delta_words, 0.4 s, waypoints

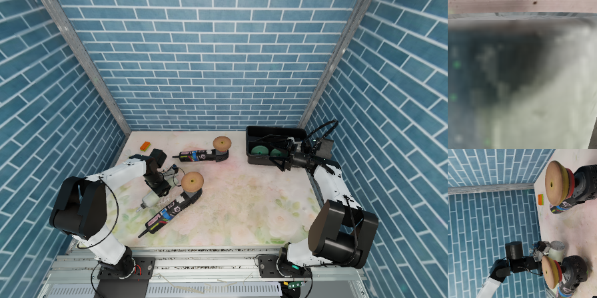R 214 538 435, -85 19 49, 16 98 -10, 84. L -293 755 360, 1 100 2, 76 0 -65, 58. Camera 798, 1 77 64, 100 -1 0

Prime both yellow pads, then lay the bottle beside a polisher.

R right 0 tipaway 0 open 1 L left 10 down 20 near 33 tipnear 8 tipleft 2 close 40
